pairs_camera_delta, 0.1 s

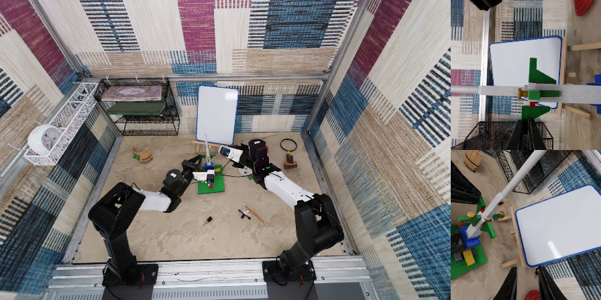R 19 0 877, -62 -34 71, 36 -92 -13, 20. L -116 36 908, 44 -71 55, 1 62 79, 7. Camera 902, -1 -62 -78

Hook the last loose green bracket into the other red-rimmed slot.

R: grip=-1 | L: position x=+1 y=-1 z=+1 rotation rx=-0.1 ry=-0.2 rz=+0.1 grip=-7
